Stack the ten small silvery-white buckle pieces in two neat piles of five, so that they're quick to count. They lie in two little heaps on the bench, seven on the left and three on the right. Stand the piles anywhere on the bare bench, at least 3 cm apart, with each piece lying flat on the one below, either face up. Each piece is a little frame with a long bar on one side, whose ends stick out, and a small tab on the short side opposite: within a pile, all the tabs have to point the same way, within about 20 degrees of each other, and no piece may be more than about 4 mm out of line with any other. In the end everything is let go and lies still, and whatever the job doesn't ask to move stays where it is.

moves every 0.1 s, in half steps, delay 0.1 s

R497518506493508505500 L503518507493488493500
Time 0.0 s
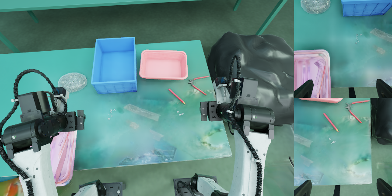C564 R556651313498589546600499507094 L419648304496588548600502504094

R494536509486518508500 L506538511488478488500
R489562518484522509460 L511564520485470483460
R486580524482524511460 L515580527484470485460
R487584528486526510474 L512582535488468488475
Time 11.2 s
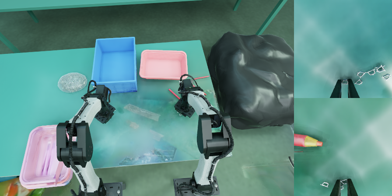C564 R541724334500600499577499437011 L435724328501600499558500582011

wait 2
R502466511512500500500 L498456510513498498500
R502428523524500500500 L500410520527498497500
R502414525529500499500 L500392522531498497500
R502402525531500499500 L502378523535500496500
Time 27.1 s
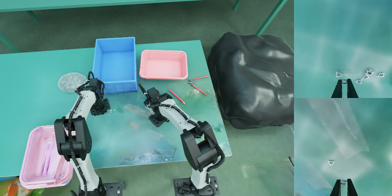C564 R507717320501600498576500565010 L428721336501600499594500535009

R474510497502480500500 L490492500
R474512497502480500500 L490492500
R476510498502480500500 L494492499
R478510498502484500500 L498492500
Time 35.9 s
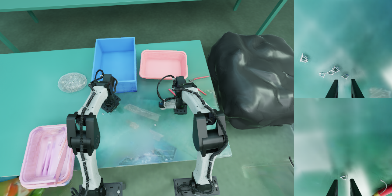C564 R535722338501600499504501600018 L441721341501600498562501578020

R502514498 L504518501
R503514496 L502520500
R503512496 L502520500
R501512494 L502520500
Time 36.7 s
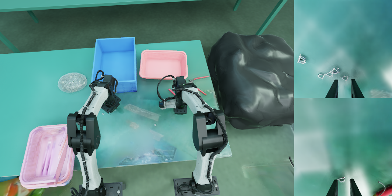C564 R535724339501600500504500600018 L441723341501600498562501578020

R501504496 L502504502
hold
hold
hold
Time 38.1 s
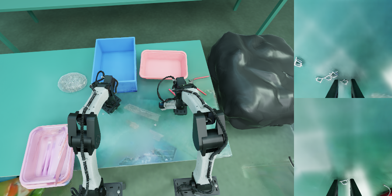C564 R536724338501600499505501600016 L442724341501600499562501578017

R500500498500500500495 L498500498500500500495
L498500498
L499498496
L499500496
R501468506510500500500 L499468504506500499500
R499434516520500502500 L500436510514498499500
R499420518524500500500 L500422512519498497500
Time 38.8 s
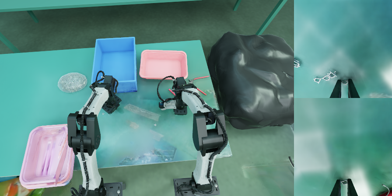C564 R536724338501600500505500600010 L442724342501600500562499578011

R498408524528500501500 L501408514523500496500
R498424520523546506500 L498422502519516497500
R498446514516592511500 L494448487512530500500
R487460502508600512500 L485466483506544503500
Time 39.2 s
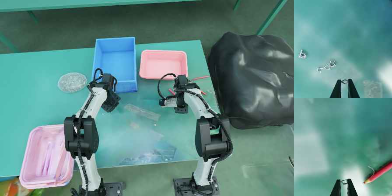C564 R536717340501600508518492598010 L442717341502600505565495576011

R475462493503590509500 L478470488506552503500
R451462481501574506500 L472464497508556503500
R431460465499564506500 L468460496508556503500
R436460470501548504500 L471458501508544501500
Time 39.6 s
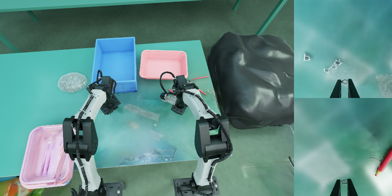C564 R531717337501600505555495584010 L440719338502600502581497559011

R435460464501546504500 L471456503508544501500
R436462458501548504500 L471456503506546501500
R444462461501542504500 L473456503506540501500
R434462458499544504500 L471456501504542501500
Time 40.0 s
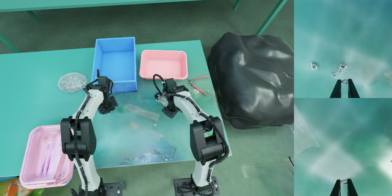C564 R523717332502600503568497573010 L438719338502600502589498545011

R431462455499548504500 L470456499504544503500
R442462461502542502500 L474456499502540502500
R438478458500542502500 L472456497502542502500
R440492459500546502500 L470456497502544502500
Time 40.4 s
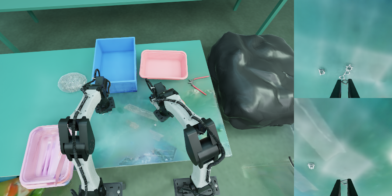C564 R513716326502600500580498560010 L435719338502600501596498528011

R446496464499542504500 L472458497502540500500
R449502468501546504500 L468458496500544502500
R451504479503550505500 L469458494500548502500
R461502489503542505500 L472458497502540502500
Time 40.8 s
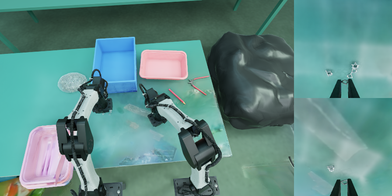C564 R506719318504600497591497542010 L432719337502600500600498508011

R467500500505544507500 L470462495500542502500
R477502504505548507500 L469462492500546502500
R481502505505538505500 L469470492498554502500
R483498505503524505500 L471476493500554502500
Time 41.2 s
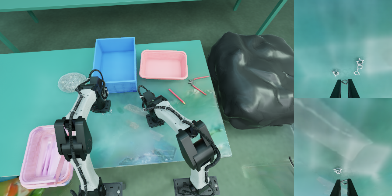C564 R504720317504600497597497525010 L429719336502600499600498491011

R481496507503512505500 L478476496500544500500
R481494505503506505500 L482482497500538500500
R481494507503504505500 L487488496500536500500
R481494507503504505500 L487494496500536502500
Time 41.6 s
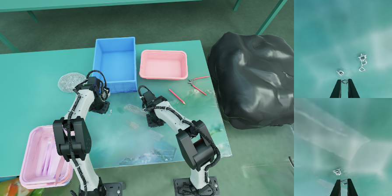C564 R504720317504600497598497518010 L428719336502600499595498470011

R482494507503502505500 L487498496500532502500
R486494508503500505500 L486502498500538502500
R490492508 L487502502502544502500
R492492509 L487500504502536500500
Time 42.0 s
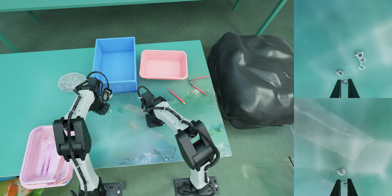C564 R503721317503600497598498517010 L428719335502600498590498457011

R495494507 L487498502500526500500
R497496504 L487498502500514502500
L487496502500510502500
L486498499500506502500
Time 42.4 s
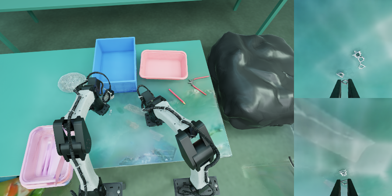C564 R502720318501600499598499517010 L428720336501600498585498448011

L488498500
L488498500
L492498501
L496498501
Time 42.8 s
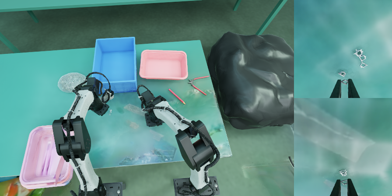C564 R502720318501600499598499517010 L427720335501600498584498446011

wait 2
L500496502
L500496502
L500496502
L500496502
L500496502
L500496502
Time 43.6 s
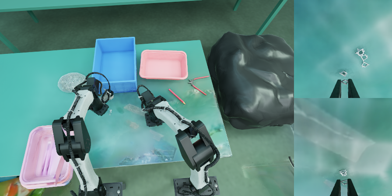C564 R502720318501600499598499517010 L426720336501600498584498446011

hold
hold
L501500496
L501500494
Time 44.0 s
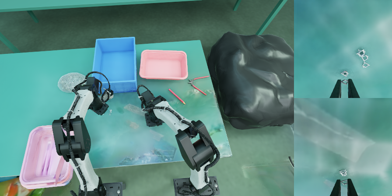C564 R502720318501600499598499517010 L426719336501600499584498446011

L501500494
L501500496
L501500496
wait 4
R500504498 L500504500500496500500
R499508496500498500500 L500508500
R499512496500496500500 L500512500500492500500
R499516496 L500516500500490500500
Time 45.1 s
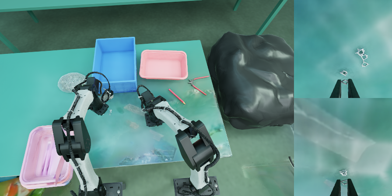C564 R501720318501600499598499518010 L426719336501600498584498446011

R501520494500494500500 L500518500500490500500
R503522492 L500522502500492500500
R505522493 L500520502
R505518495 L500520502
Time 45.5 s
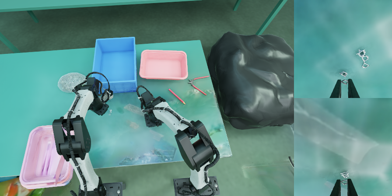C564 R501721318501600500598499519010 L426720335501600497586498449011

R503516496 L500516502
R505516495 L499514504
R505516495 L499514504
R505516493 L499514504
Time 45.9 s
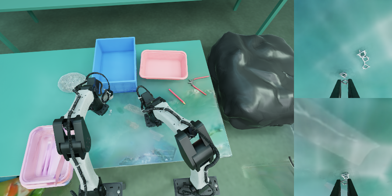C564 R501721318500600500598500520010 L426721335501600497586497449011

R505516493 L500514502
R505514493 L499510504
R503510496 L499504504
R502506498 L499500504
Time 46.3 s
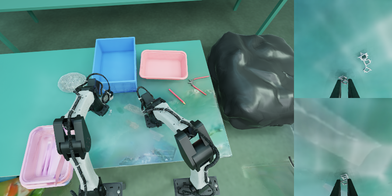C564 R501722318501600500598499520010 L426722335501600497587498450011

R502504500
hold
hold
hold
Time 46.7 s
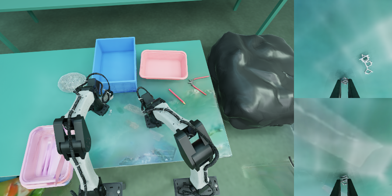C564 R501723317501600499598499521010 L426723336501600498587498450011

hold
R500500500500500500514 L500500498500500500515
R500500500500500500514 L500500498500500500515
R500500500500500500509 L500498500500500500509
hold
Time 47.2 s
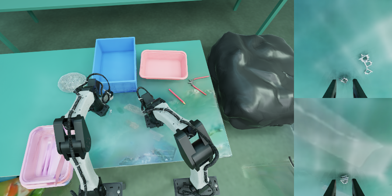C564 R501723317501600499598499521024 L426723336501600498587498450025

L500496502
L500496502
R497478506506500503500 L499476508508500499500
R494458511513500506500 L500454512514500501500
R493442515519500509500 L499440514518500501500
R491428517522500512500 L501426518522502500500
R499414516518508511536 L503440517518516501500
R510412512513516508536 L508462514510532502500
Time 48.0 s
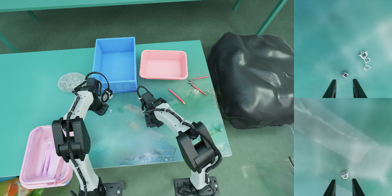C564 R501718319498600504598501521040 L426718337501600503587501450025

R534414504505522505519 L516482513504546503491
R555408500501528504500 L524486514502556502491
R576406497501530504500 L528486515500556502495
R584408495502528502500 L534488514498556502500
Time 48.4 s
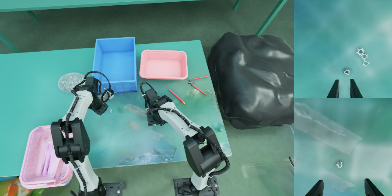C564 R507710319498600505599501512059 L427717338500600505576503435017

R569422490502522502500 L533494508494550501500
R569430488500520502500 L530496501491546503500
R574432487500518502500 L529496499491546503500
R577432488500518502500 L529494497491546503500
